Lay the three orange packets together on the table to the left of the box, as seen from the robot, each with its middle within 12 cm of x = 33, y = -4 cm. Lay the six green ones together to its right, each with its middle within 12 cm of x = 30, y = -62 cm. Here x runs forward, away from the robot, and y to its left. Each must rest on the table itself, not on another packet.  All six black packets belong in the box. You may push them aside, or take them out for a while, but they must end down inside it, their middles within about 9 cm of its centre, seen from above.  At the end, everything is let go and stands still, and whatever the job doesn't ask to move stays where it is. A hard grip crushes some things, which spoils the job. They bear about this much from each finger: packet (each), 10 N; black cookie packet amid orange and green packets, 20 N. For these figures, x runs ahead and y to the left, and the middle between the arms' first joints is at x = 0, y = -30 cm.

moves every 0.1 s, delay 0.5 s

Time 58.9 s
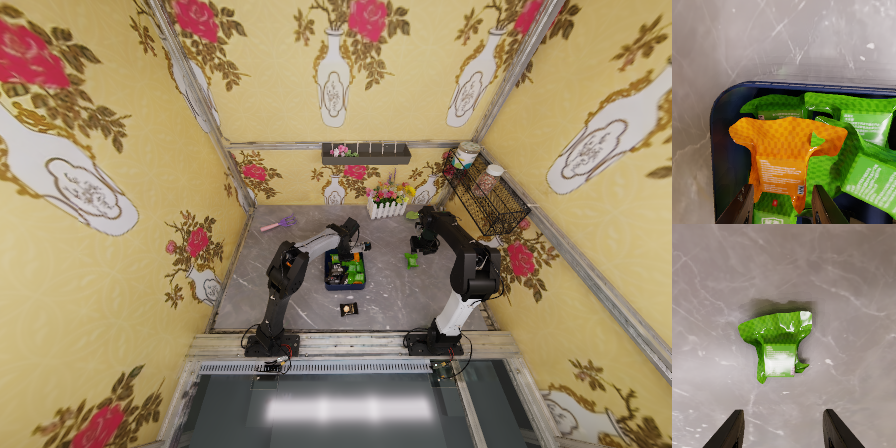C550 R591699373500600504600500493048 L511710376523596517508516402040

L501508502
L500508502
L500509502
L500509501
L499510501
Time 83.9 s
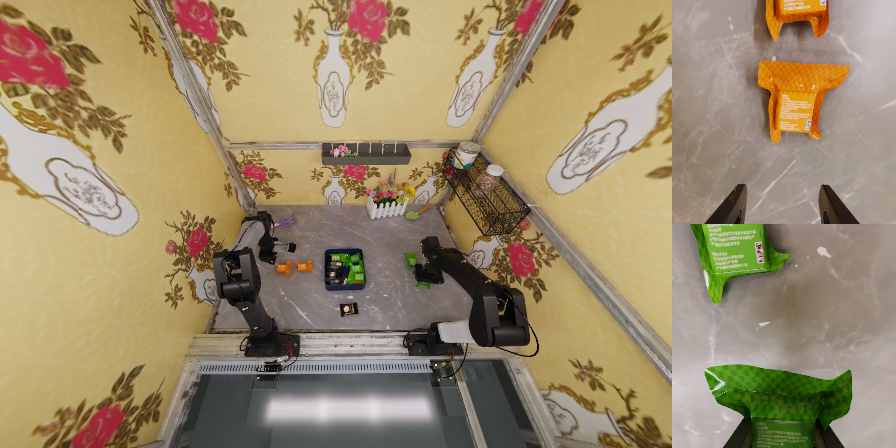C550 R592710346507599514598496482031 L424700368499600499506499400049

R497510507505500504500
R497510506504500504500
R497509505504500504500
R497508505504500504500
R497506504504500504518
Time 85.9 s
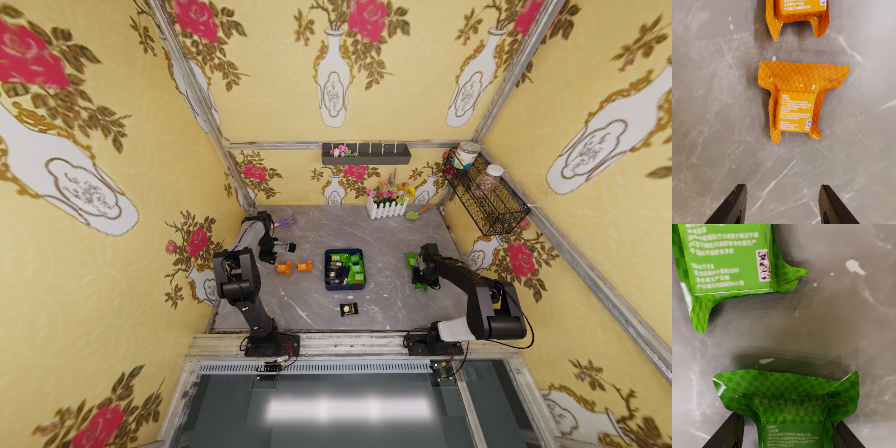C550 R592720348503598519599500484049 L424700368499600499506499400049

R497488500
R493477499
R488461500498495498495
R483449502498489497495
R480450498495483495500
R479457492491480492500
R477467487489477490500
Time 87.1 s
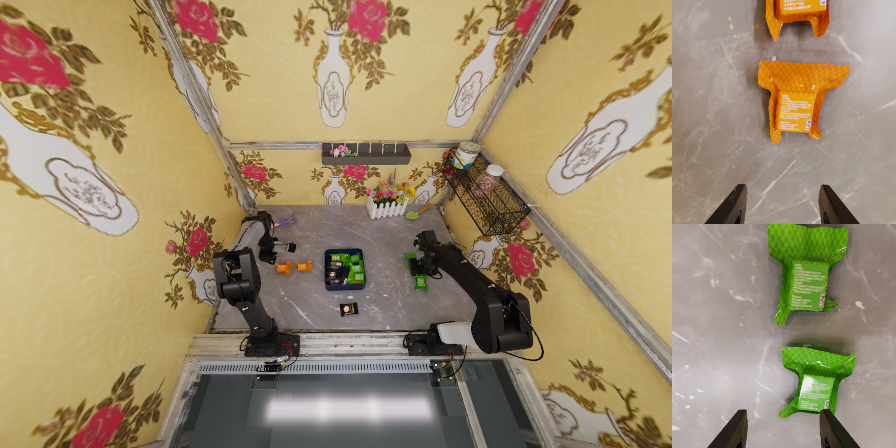C550 R582698351501598522600497505044 L424700368499600499506499400049

R472498495490475490500
R472500496490475491500
R471500497491475491500
R471501497491475492500
R471501497490475492500
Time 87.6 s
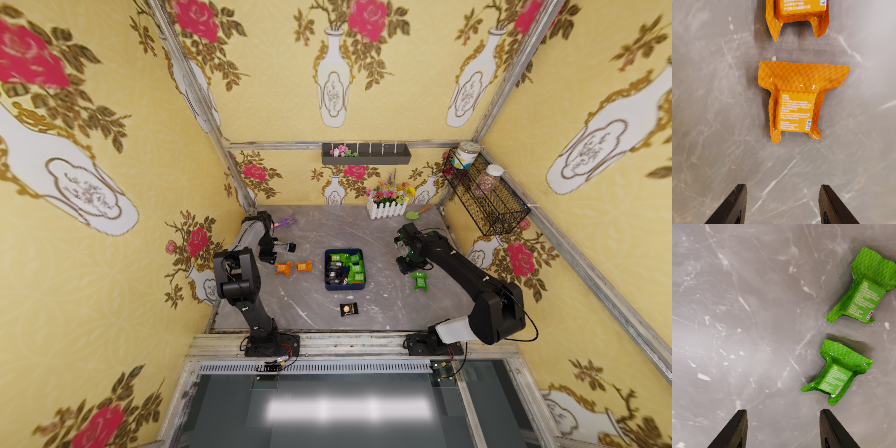C550 R569692350504599512592491538044 L424700368499600499506499400049

R471501497490474492500
R470501497490474492500
R469502495489474493500
R467503495489474493500
R466504494488473494500
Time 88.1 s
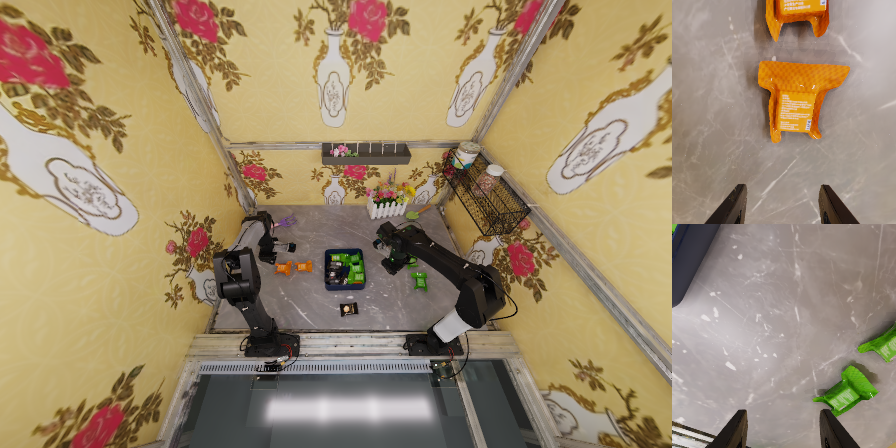C550 R555692350507600506574491566044 L424700368499600499506499400049

R465508493488474494500
R468510492488476494500
R475510491489481495500
R482514491490486495500
R488515491491489495500
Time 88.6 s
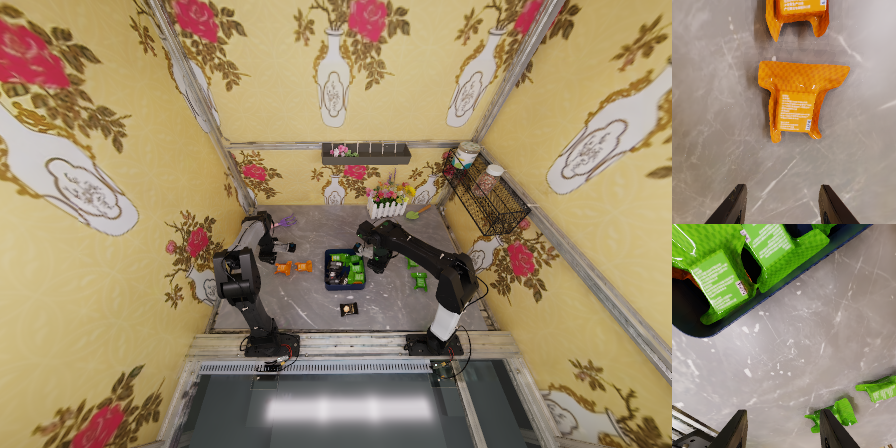C550 R540691352511599501548494587044 L424700368499600499506499400049

R489516492491491495500
R490515492492493495500
R491513492493494496500
R493512492493495496500
R494511492494496496500
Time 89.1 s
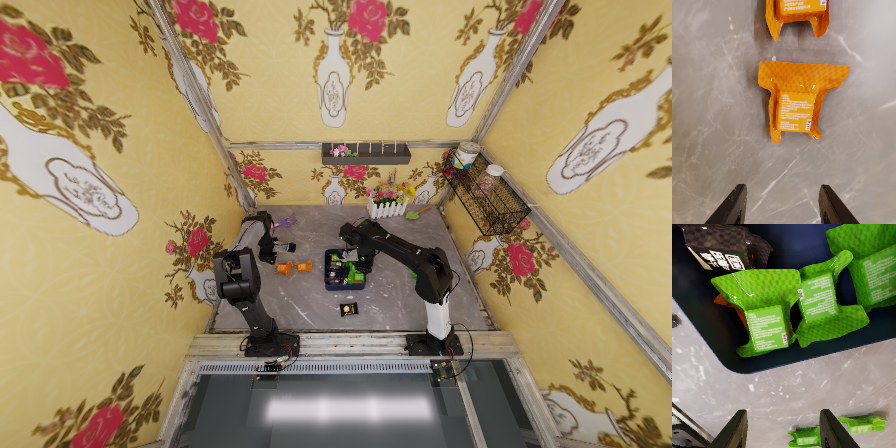C550 R529695352514599497527499596044 L424700368499600499506499400049

R494512493494496496500
R494512492494496496500
R495510493494497496500
R497508493494497497500
R500507493495498497500
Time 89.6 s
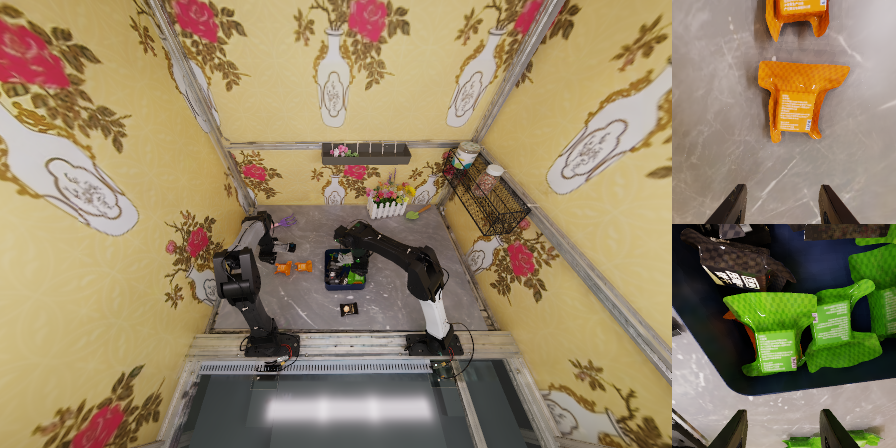C550 R525698352516599494520502598044 L424700368499600499506499400049

R501506492495499496500
R501506492495499496500
R501506492495499496500
R501505493496499497500
R501503495497500498500
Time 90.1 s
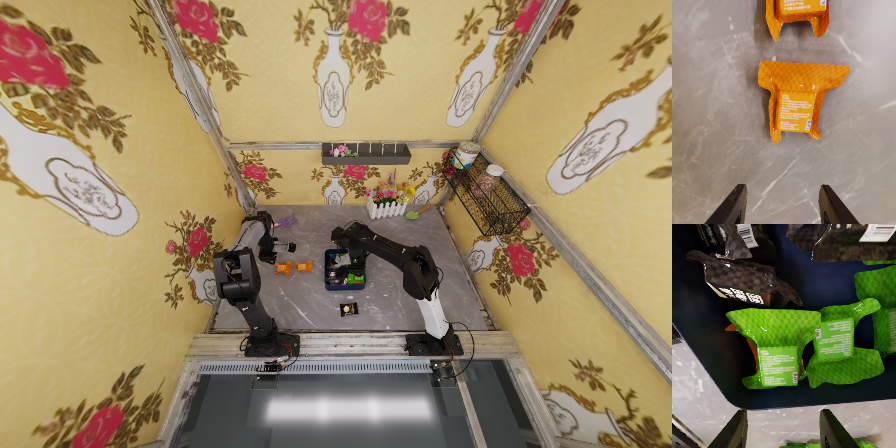C550 R523700352516598493517504598044 L424700368499600499506499400049

R501500497
hold
hold
hold
hold
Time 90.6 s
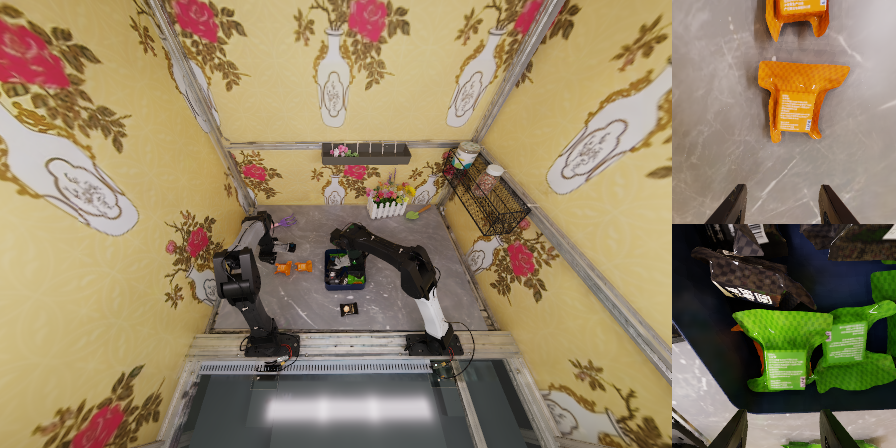C550 R523701351519598490517507598044 L424700368499600499506499400049

hold
R499504501501499500500
R500507502
R500508502
R500511502502498500500
R501513502502498500500
R501512502502498499500
R500511504503497500500
R500511505503497500500
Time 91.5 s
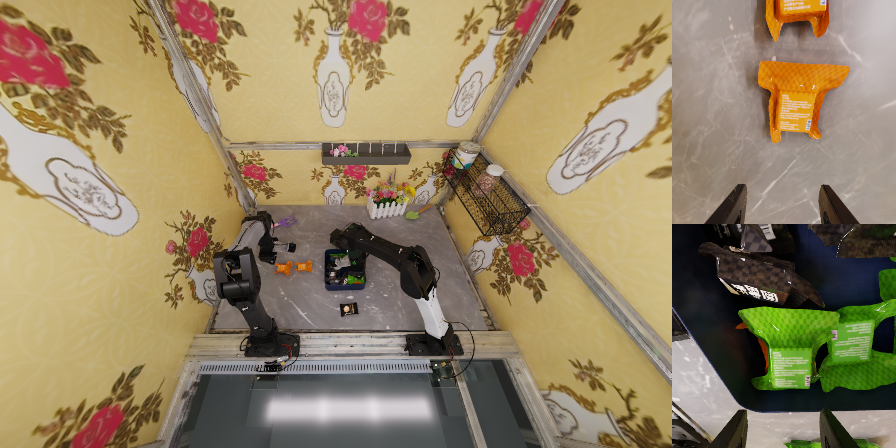C550 R523701350519598489517508598044 L424700368499600499506499400049

R501512504503497500500
R501511504503498500500
R501512504503498499500
R501510504503498499500
R501511504503498499500
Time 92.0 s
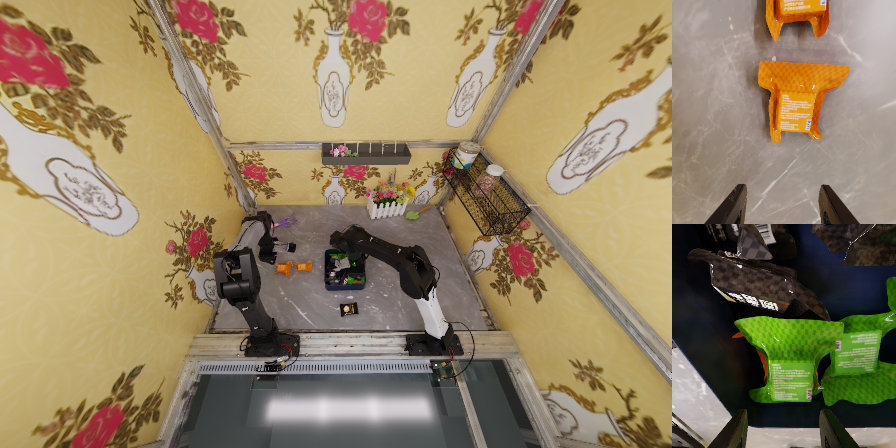C550 R523705350519598489515508599044 L424700368499600499506499400049

R502513504503498499500
R503513504503498499500
R503512503503498499500
R502511504503498499500
R502510504503498499500
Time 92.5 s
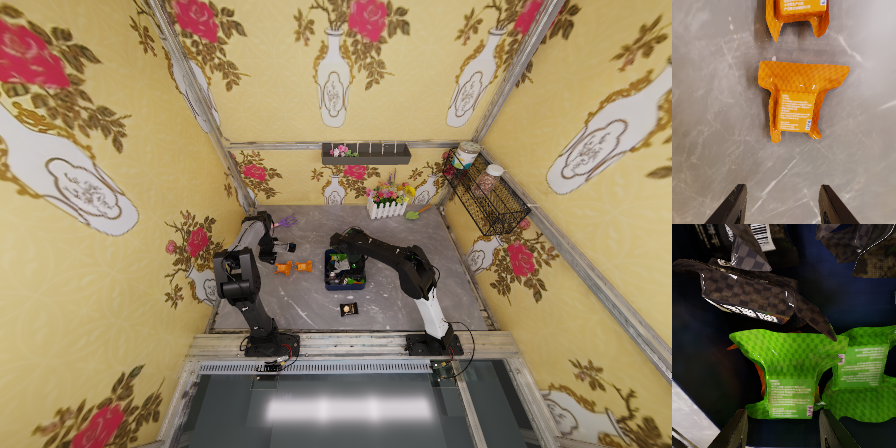C550 R523707350519598490514507599044 L424700368499600499506499400049

R501510504503499499500
R502510503
R502510503
R503510503
R503509503
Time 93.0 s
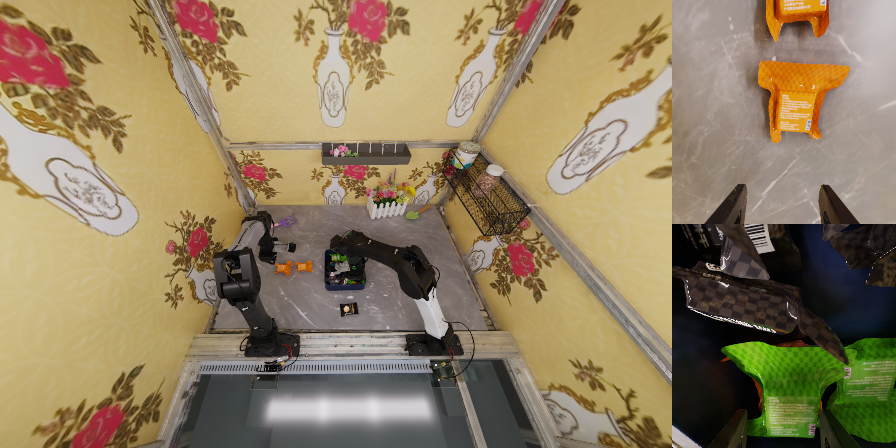C550 R523710350519598491514507599044 L424700368499600499506499400049

R503508503
R503506503
R504506502502499498495
R504505502502499498495
R504505502502499498495
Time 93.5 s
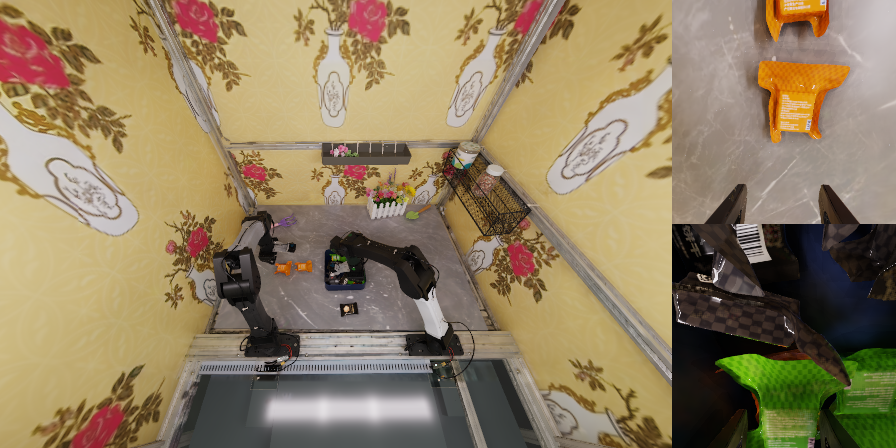C550 R523712350518598491513506599044 L424700368499600499506499400049

R503504502501499499495
R501502502501499499495
R501501502501499500495
R501501501500500500495
hold
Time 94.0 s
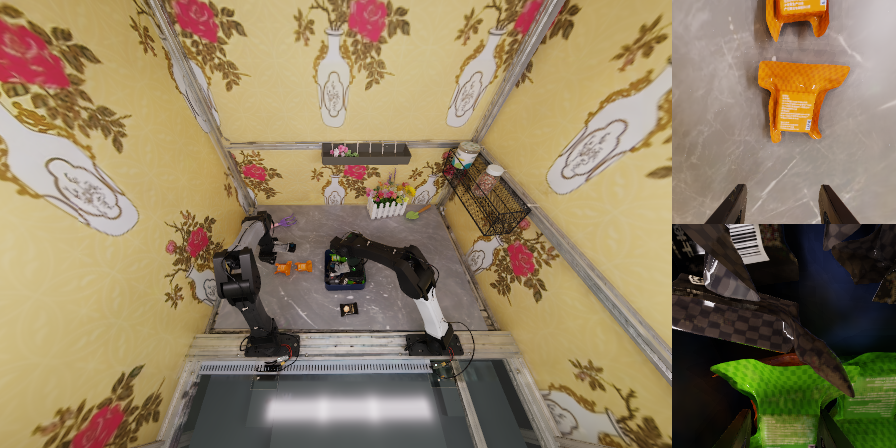C550 R523713350519598492513506599039 L424700368499600499506499400049

hold
hold
hold
hold
hold
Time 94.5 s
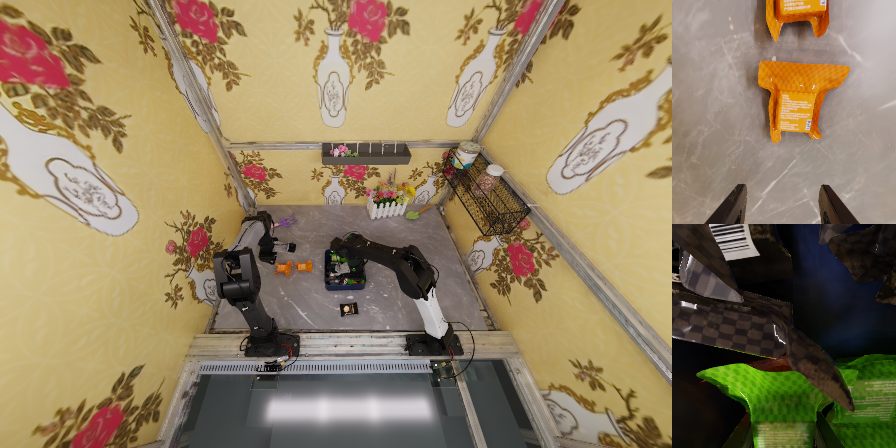C550 R523714351520598493512504599031 L424700368499600499506499400049

hold
hold
R500499499500500500505
R500499499500500500505
R500499499500500500496
R500499500500500500495
R500499500500500500495
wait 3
R500494500501500501500
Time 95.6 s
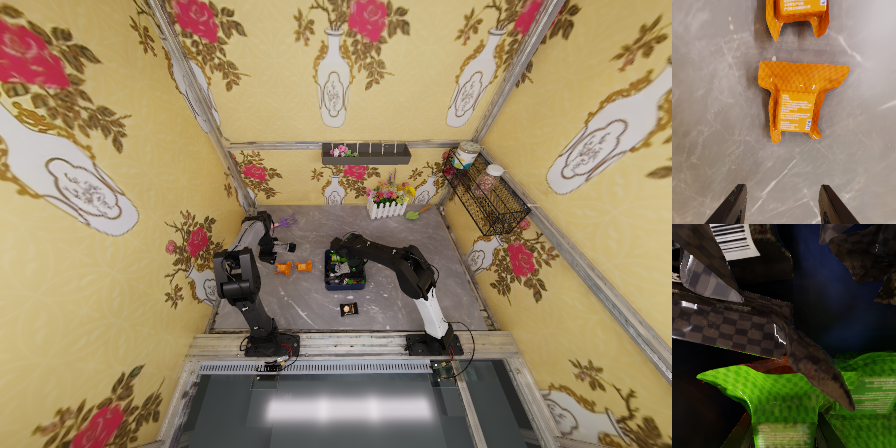C550 R523714351520598493512504599031 L424700368499600499506499400049

R500489500502500502500
R500482500504500503500
R500474500505500505500
R500464500507500507500
R499456501509499509500
R499452501510499510500
R499451501510499511500
R500464500508499508500
R500477499505499505500
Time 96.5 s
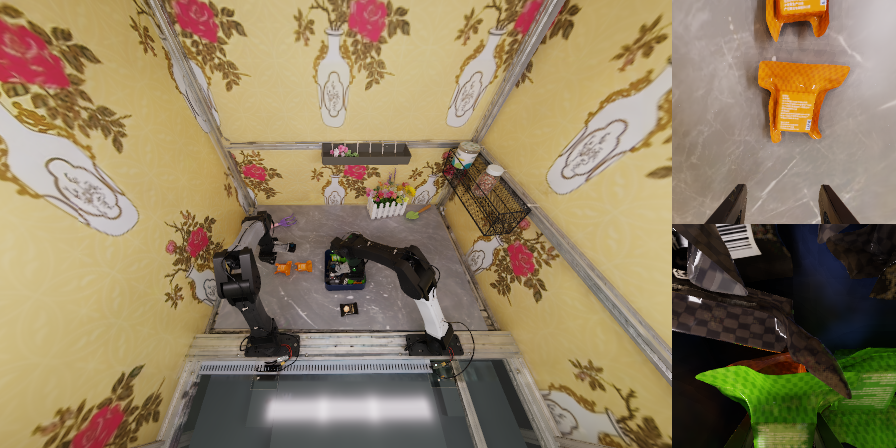C550 R523711351518598495512503599030 L424700368499600499506499400049

R500488499503500502500
R500493500
R500493500
R499493500502500502500
R499493501502500502500
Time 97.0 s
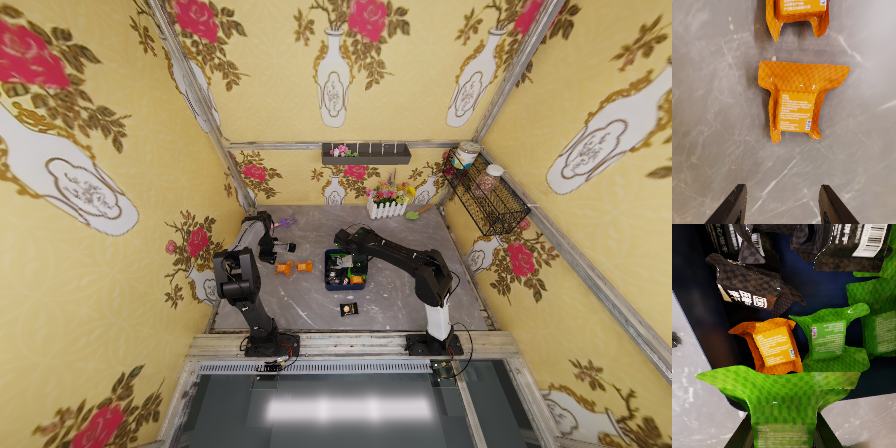C550 R523698351508600504512495599030 L424700368499600499506499400049

R499493501502500502500
R499494501
R499496501
hold
hold
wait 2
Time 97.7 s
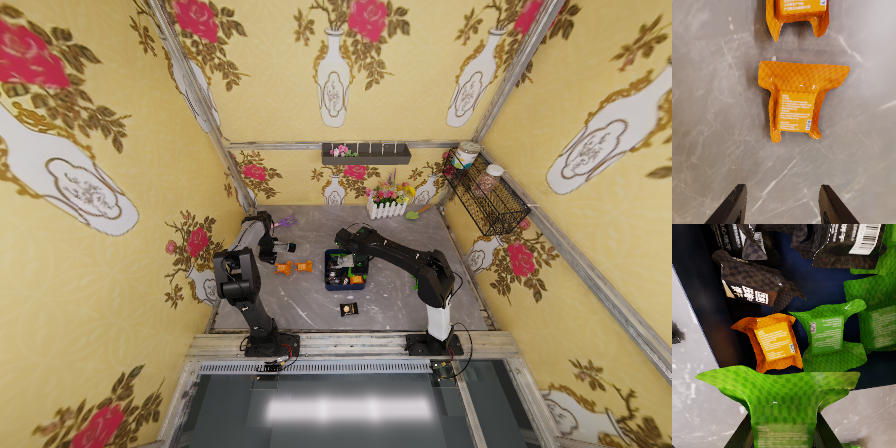C550 R523696351507600505512494599030 L424700368499600499506499400049

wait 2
R508496502
R518490504
R531486507
R541481510
R539484509
R539489507498498500500
R540494506497497500500
R544497506497497500500
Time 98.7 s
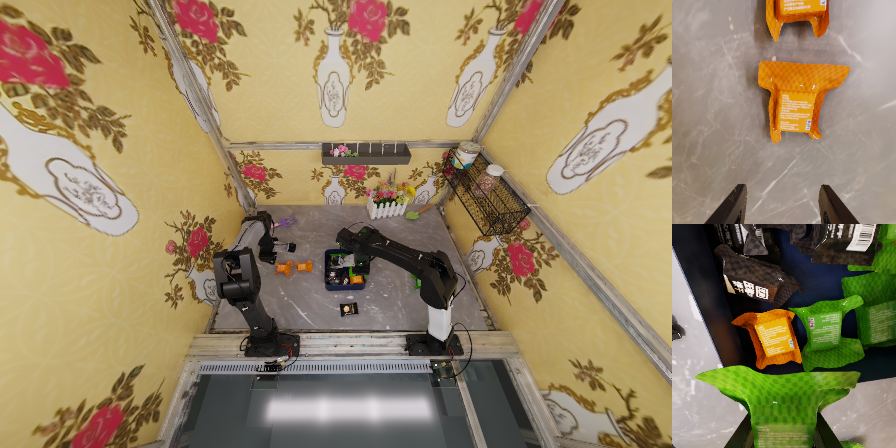C550 R528694352506600506512493599030 L424700368499600499506499400049

R545497508497497501500
R544497508498497501500
R541499508498496502500
R540501508498496503500
R539501509498496503500
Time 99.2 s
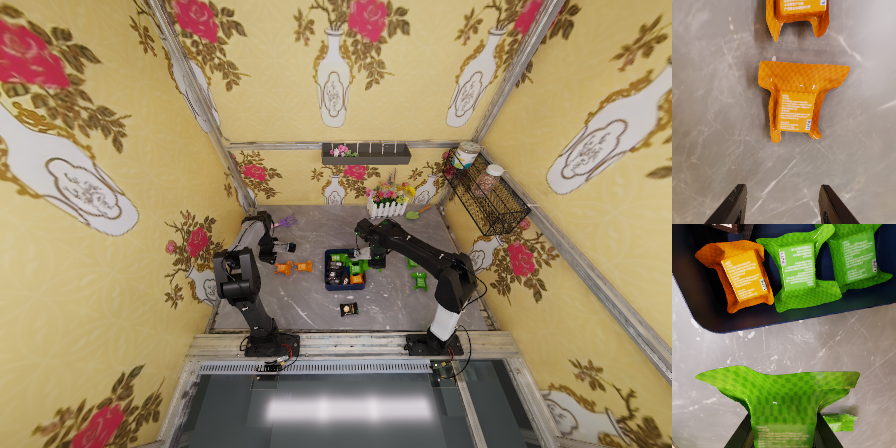C550 R543690356506600506514493599030 L424700368499600499506499400049

R538501510498496504500
R538501509498496504500
R538502509498495504500
R537502508498495504500
R537502509498495504500
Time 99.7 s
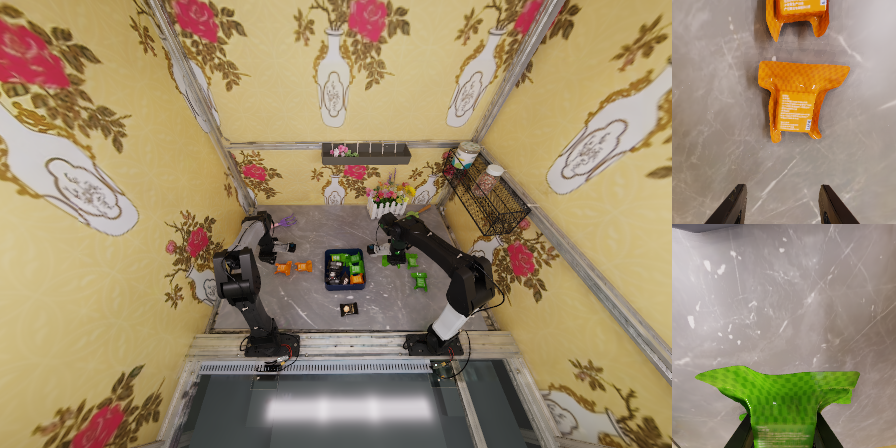C550 R563690360507600504515495599030 L424700368499600499506499400049

R538503509498495504500
R538503509498495504500
R537505511498495505500 L505495499
R537507513498495505500 L511491498
R536509515498496505500 L515486497
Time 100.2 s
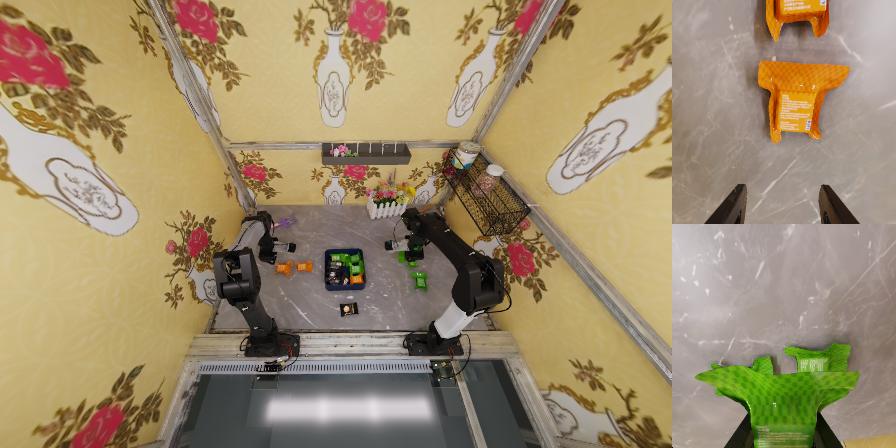C550 R580690364506600503515496599030 L424700368499600499506499400049

R535516515498496504500 L524482496499499499492
R533522514498496504500 L530478495500498499492
R532525514498496504500 L533478494500497499495
R527532513498496505500 L538481491499496499500
R523538513499496505500 L542484490499495498500
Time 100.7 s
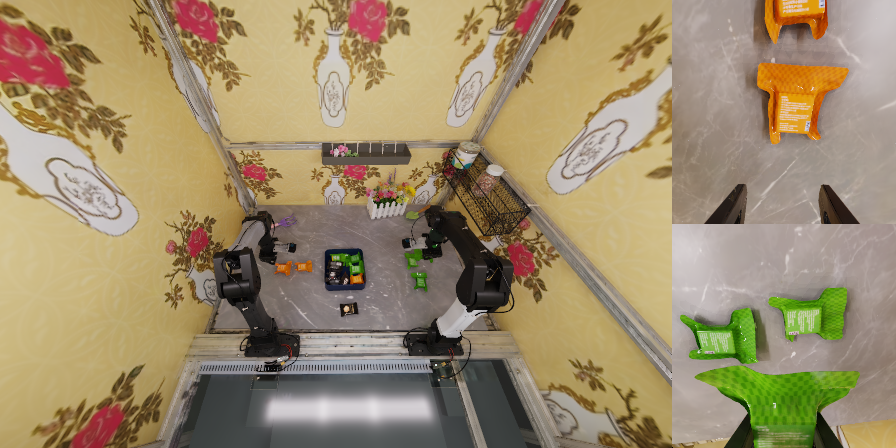C550 R598691367504600502515498599030 L426700368500600498505498400049

R519542512500496504500 L543487490498495498500
R511541508499497504500 L544489490498494498500
R506538505499498504500 L544490490499494498500
R502534505499498504500 L544492491499494498500
R501530504499499504500 L544494491498494498500
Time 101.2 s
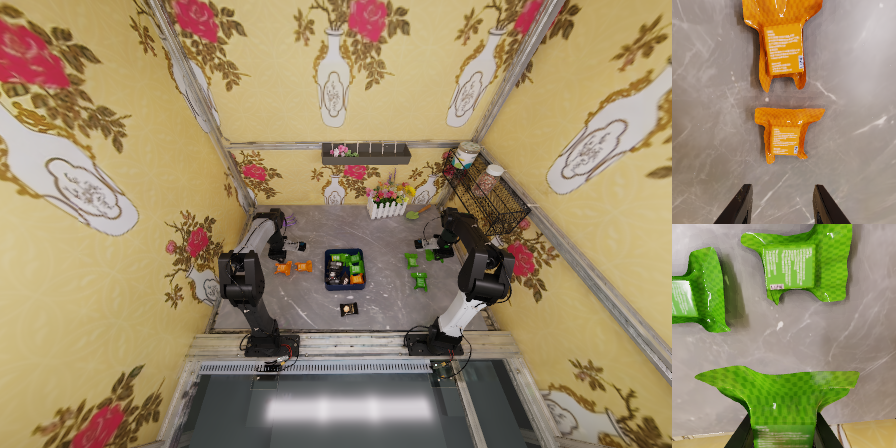C550 R612700370503600500514500599030 L439694366499600497504497400041

R501527503499500504500 L545494492498493497500
R501525501499500504500 L544496492497493498500
R500521500498500504500 L545500491496493498500
R500520500498500504500 L545502491495494499500
R499519499498500504500 L544503491495494499500
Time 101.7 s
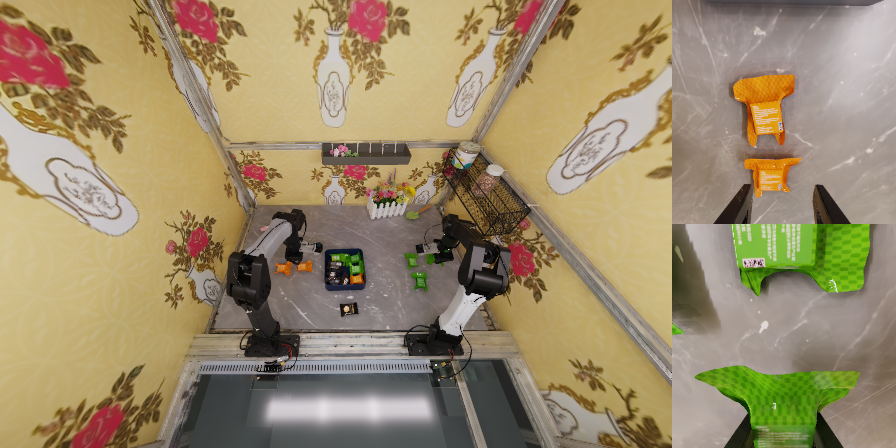C550 R616711372503600500511500599030 L457693362501600496505496400041

R499516498497500504519 L544502491495494499500
R498514497497500504519 L544502491495493499500
R498512497497500504511 L544502491495494499500
R498511497497500504500 L545503491495494499500
R498511496497500505500 L544503490495494499500
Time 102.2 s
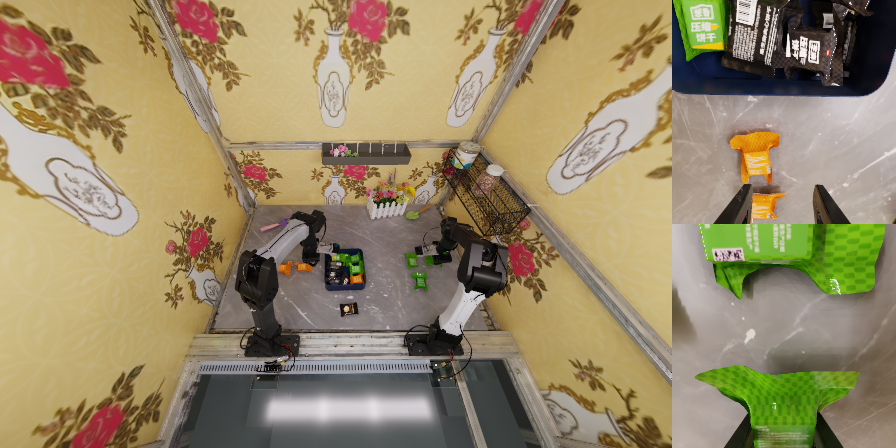C550 R616716373503600501511498599030 L476691359503600495507495400041

R498511496497500505500 L544504490495494500500
R498504496497500504500 L544506490495495500500
R497495497498500503500 L544509490495495500500
R498487499 L542511490495495500500
R498478500 L539519491496495501500
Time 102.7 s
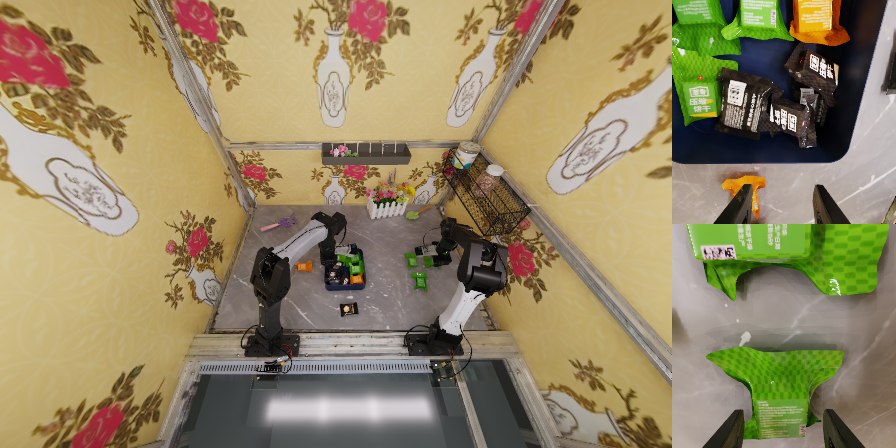C550 R617716373503600501511498599048 L494691356505600492509492401041

R499472501 L534525492496495501500
R499470500 L529528493497496501500
R499472498 L524524497498496500500
R499470498 L517515501500497499500
R499468498 L512507504500497498500
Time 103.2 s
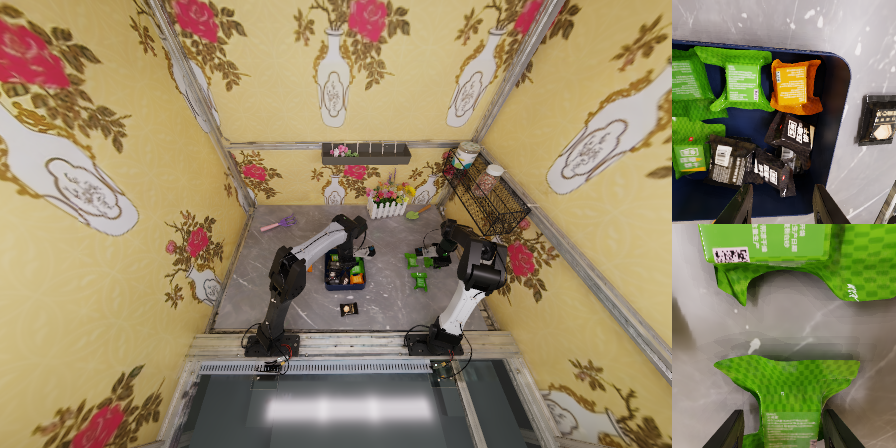C550 R616717372499600498511502599048 L511693353507599490511489401041

R499467499 L508504504
R499469499 L507504503
R499472498 L506505503
R499474498 L505505503
R499474499 L504505502
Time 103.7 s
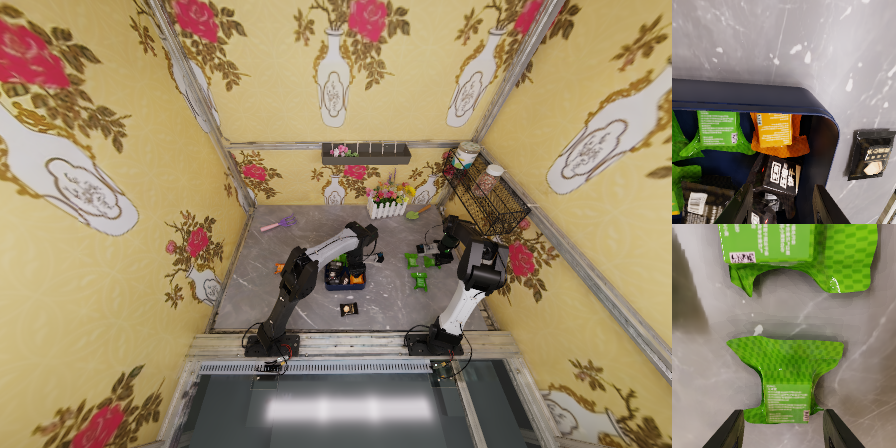C550 R616711372499600496511504599048 L518700350506599487514486402041

R500474500 L503504501
R500475500 L502502501
R499478499
R499480499
R500482499
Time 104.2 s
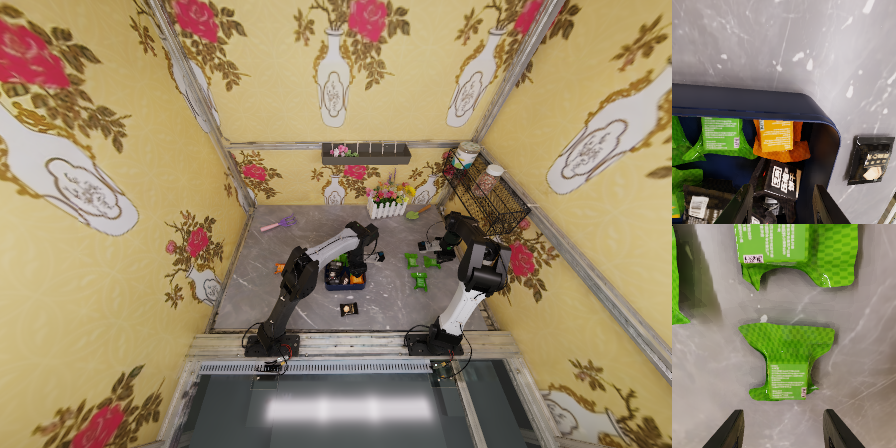C550 R616707372498600496511504599048 L518700350506599487515486402041

R500482500503500499500
R500483501503500499500
R500483501503500499500
R500485501503500499500
R500491500
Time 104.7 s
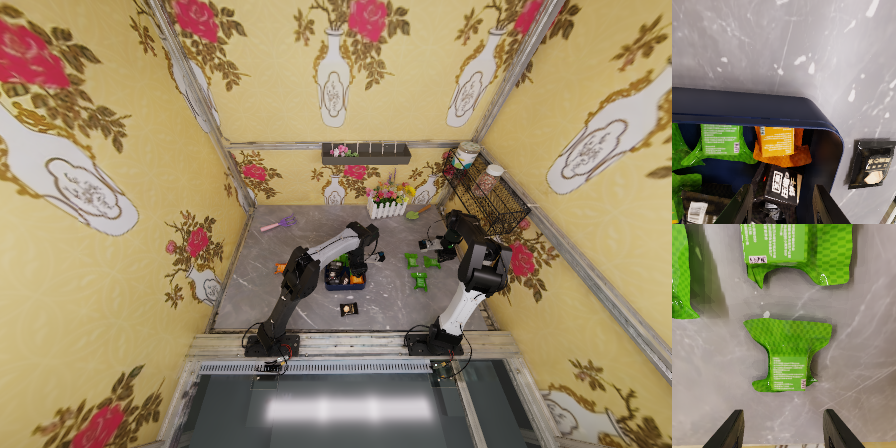C550 R616705372498600495511505599048 L519701351506599486516486402041

R500497499
hold
hold
R500502501
hold
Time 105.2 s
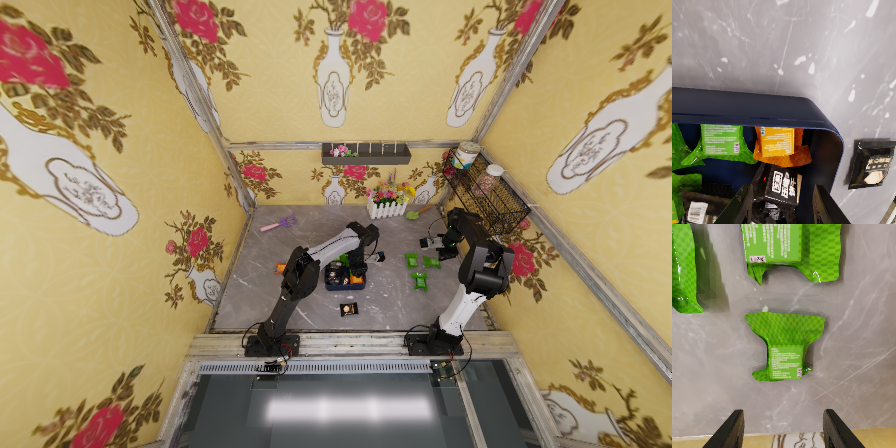C550 R616700372499600499511501599048 L519701351506599486516486402041

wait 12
L500503500
L500506500
L500507500
L499509499
L497512499
L497513498
L497513498
L497514499
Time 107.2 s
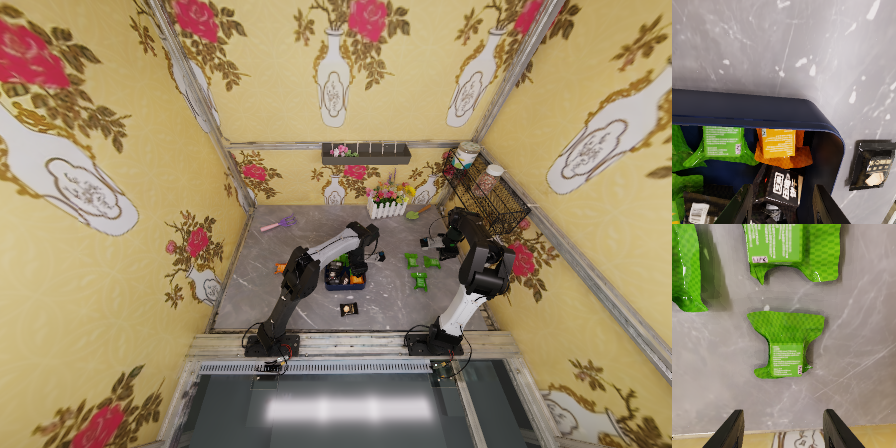C550 R616700372499600498511502599048 L520701351507599487516486402041

L497513498
L497514499
L497514498
L497513498
L496513498
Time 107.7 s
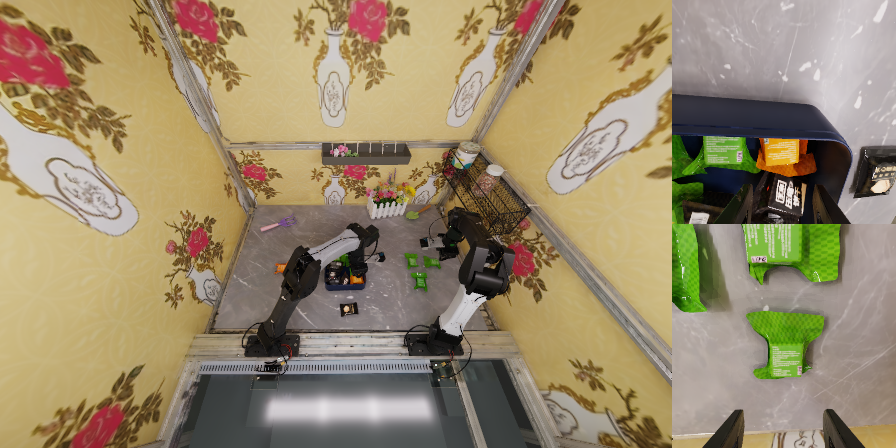C550 R616700372499600498511502599048 L520703351508599487516486402041

L497514499
L497513498
L497513498
L496514498
L496513498
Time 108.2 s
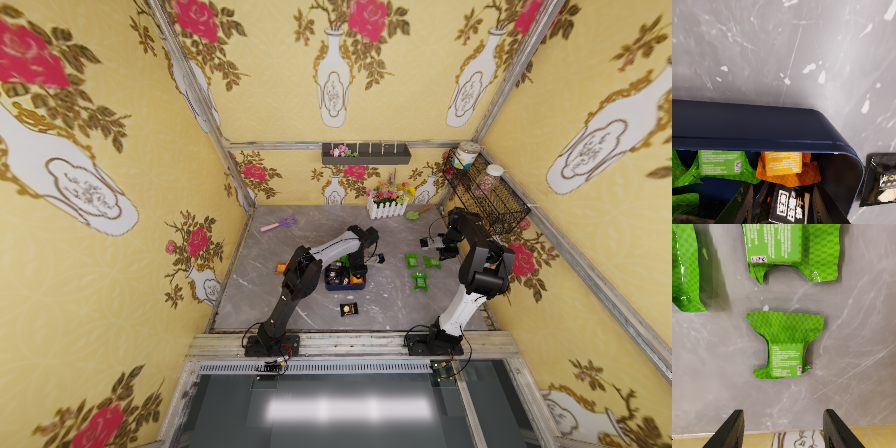C550 R616700372499600498511502599048 L520706352507599487516486402041

L496513498
L497514498
L497513497
L496514497
L496514497
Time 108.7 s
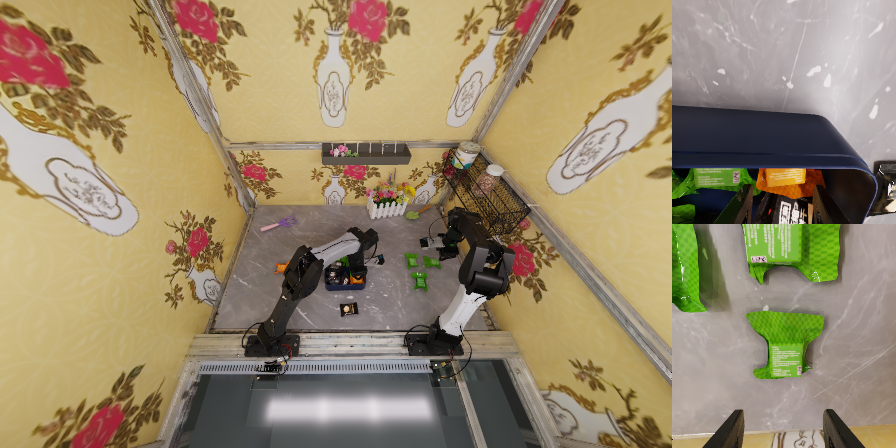C550 R616700372499600498511502599048 L520709352507599487516486402041

L497513497
L497512497
L497512496
L496512496
L496512496
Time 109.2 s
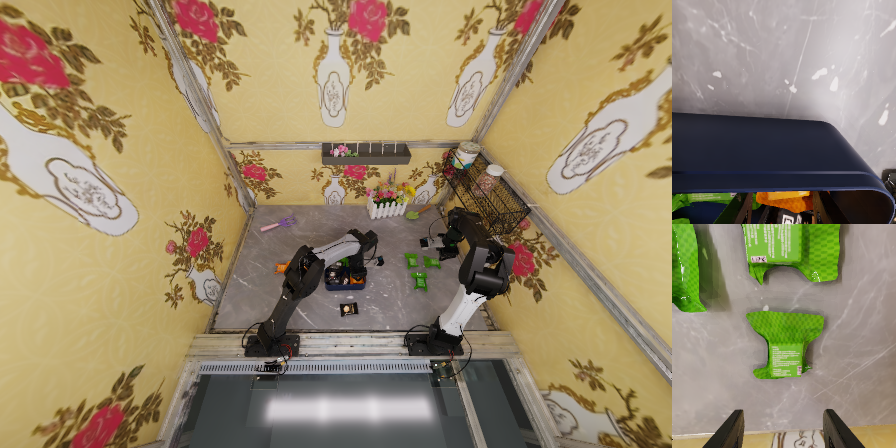C550 R616700372499600498511502599048 L520712352507599487516486402041

L497512496
L497512496
L496512495
L496512495
L496511496
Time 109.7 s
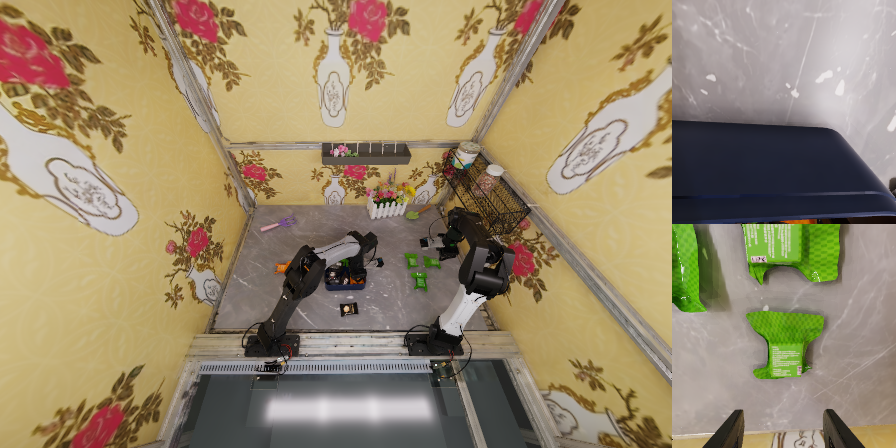C550 R616700372499600498511502599048 L520715352508599488515486402041

L497509497
L496508496
L496507496
L496506496499500502495
L496506496499500502495
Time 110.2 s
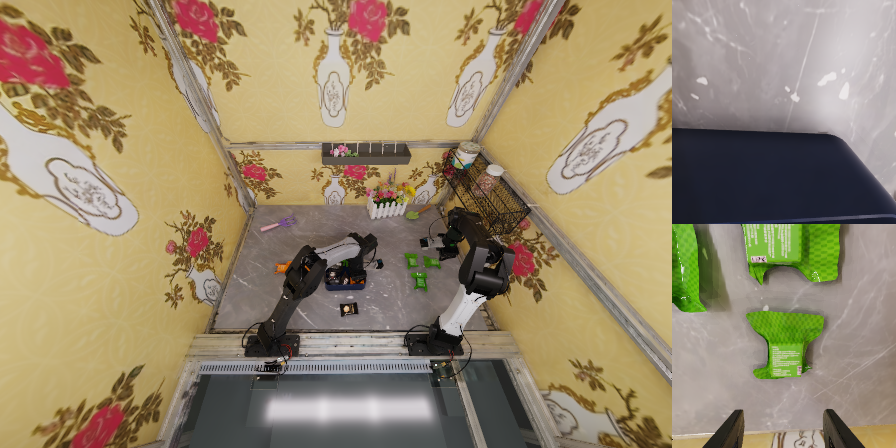C550 R616700372499600498511502599048 L520717351508599487515486402041

L496505496499500502495
L496505497499500502495
L496503499499500501495
L497502499500500501495
L497502499
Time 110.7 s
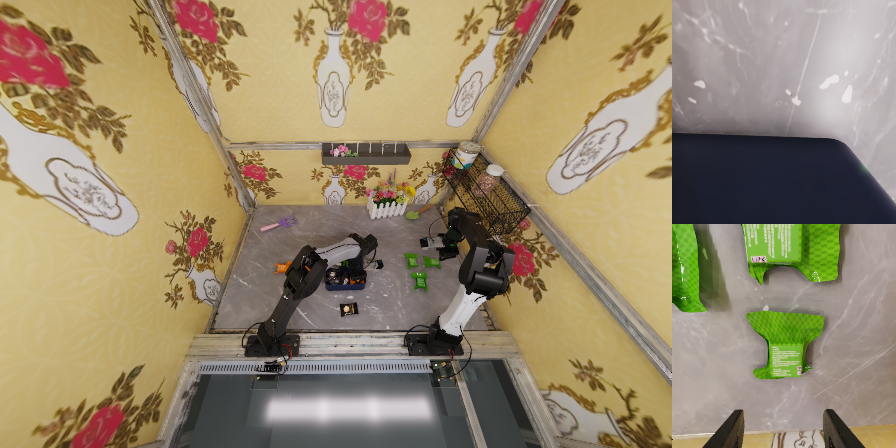C550 R616700372499600498511502599048 L520718351508599488515487402037

L497502499
L497502499
L500500500500500500500
hold
hold
